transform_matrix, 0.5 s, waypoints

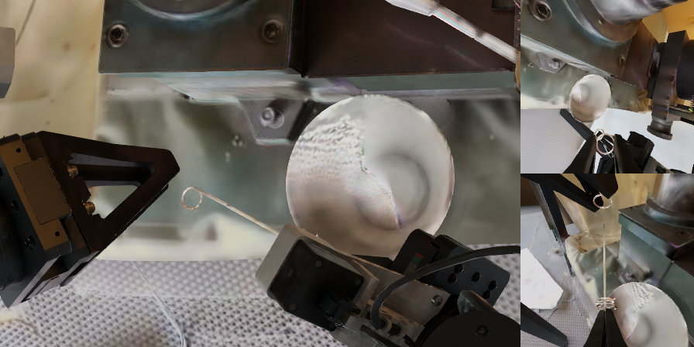R 191 13 123, 47 82 -32, 87 -50 0, 2. L 230 94 200, 44 -54 -72, 24 -70 68, 18. Camera 151 -200 722, 14 39 -91, 6 -92 -39
right matrix: 0.161 0.866 0.474 0.191 0.276 -0.500 0.821 0.013 0.948 -0.002 -0.319 0.123; gripper: 0.002
left matrix: 0.867 0.242 0.436 0.230 0.468 -0.696 -0.544 0.094 0.171 0.676 -0.717 0.200; gripper: 0.018

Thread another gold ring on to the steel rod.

right matrix: 0.162 0.865 0.475 0.191 0.277 -0.502 0.820 0.013 0.947 -0.001 -0.320 0.123; gripper: 0.000
left matrix: 0.866 0.235 0.441 0.231 0.464 -0.706 -0.535 0.096 0.186 0.668 -0.720 0.191; gripper: 0.017
